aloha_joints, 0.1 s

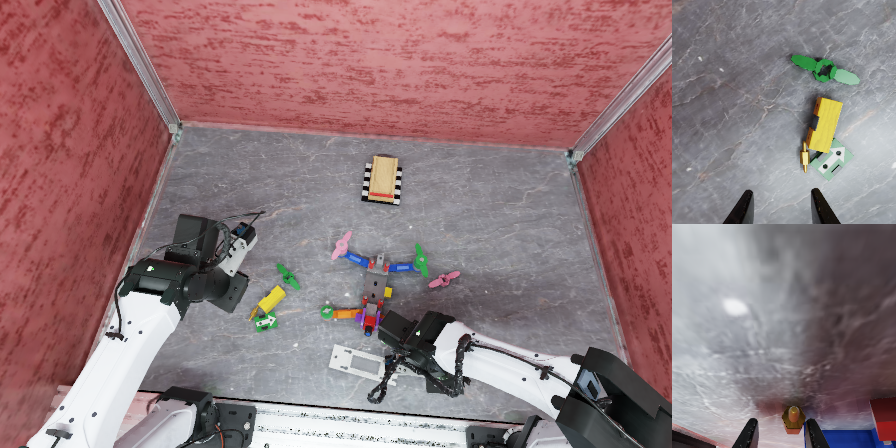R joints 56 97 49 -63 13 -32, 132 -180 20, 0 -41 -91, 100 1 0, 28. L joints -5 66 51 -55 7 18, 245 264 131, 32 -14 -94, -41 -91 -1, 34. Camera 25 54 827, 47 3 -88, 8 -100 1
[-0.081, 1.159, 0.894, -0.965, 0.124, 0.314, 0.35, 0.979, 1.694, 0.859, -1.093, 0.233, -0.566, 0.29]

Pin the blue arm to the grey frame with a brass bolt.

[-0.081, 1.159, 0.894, -0.965, 0.124, 0.314, 0.35, 0.968, 1.695, 0.861, -1.066, 0.236, -0.577, 0.28]
